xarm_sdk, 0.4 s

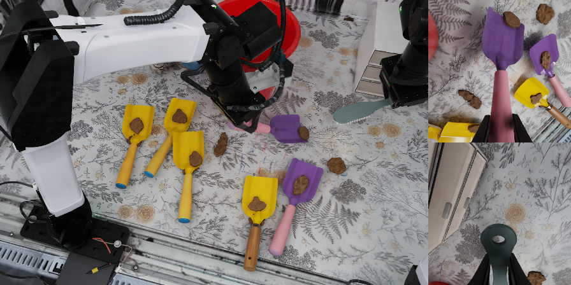R 410 -244 96, 15 -7 -99, -89 -45 -11, 21. L 259 33 125, 2 -30 -95, -69 -69 20, 24. Camera -148 -19 729, 49 14 -86, 26 -97 -1
right.set_servo_cartesian([409.9, -244.1, 95.6, -173.8, -7.4, -64.2])
right.set_gripper_position(194)
left.set_servo_cartesian([258.8, 32.8, 125.0, 168.0, -13.0, -42.2])
left.set_gripper_position(216)

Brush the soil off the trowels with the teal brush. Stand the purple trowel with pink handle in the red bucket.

right.set_servo_cartesian([403.5, -237.2, 100.8, -173.7, -9.5, -64.3])
right.set_gripper_position(0)
left.set_servo_cartesian([259.7, 33.7, 126.6, 168.3, -13.1, -42.4])
left.set_gripper_position(0)
